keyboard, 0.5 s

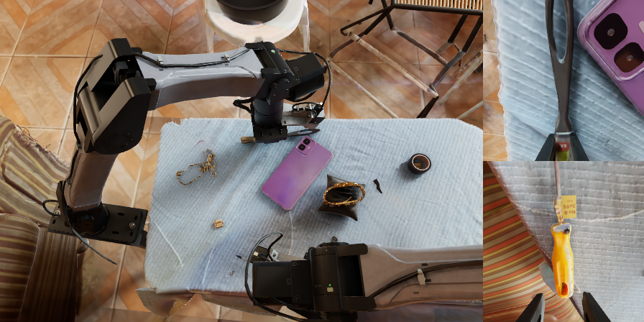R 73 657 12, -1 100 0, 43 1 90, 36. L 6 699 334, 0 100 0, 10 0 -99, 13. Camera 718, -7 93 36, 100 8 0

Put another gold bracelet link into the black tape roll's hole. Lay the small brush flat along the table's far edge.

R> a1 L> a1 f1 x13
